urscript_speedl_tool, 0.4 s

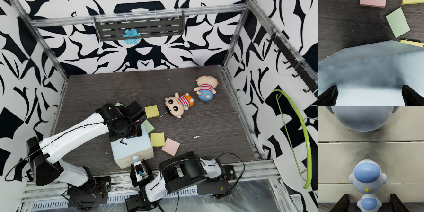R -122 879 231, -35 21 91, 93 2 36, 54. L -160 734 329, -1 98 19, 98 -2 18, 88. Camera 909, -2 83 55, 100 2 0

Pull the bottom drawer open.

speedl(in_tool([0.000, -0.001, 0.001, 0.00, 0.00, -0.01]), a=5) # right
rq_move(111) # right
speedl(in_tool([0.000, 0.000, 0.000, 0.00, 0.00, 0.00]), a=5) # left
rq_move(0) # left
